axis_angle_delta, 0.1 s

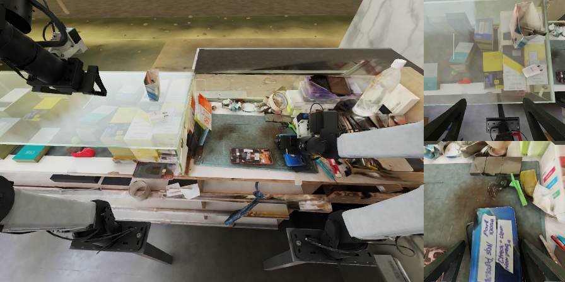R 336 -280 22, 63 12 -77, 6 -99 -10, 92. L 273 349 304, 48 0 -88, -3 -100 -1, 92. Camera -90 -1 549, 64 5 -77, 5 -100 -2

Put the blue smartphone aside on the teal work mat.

right position: 0.0 0.0 0.0
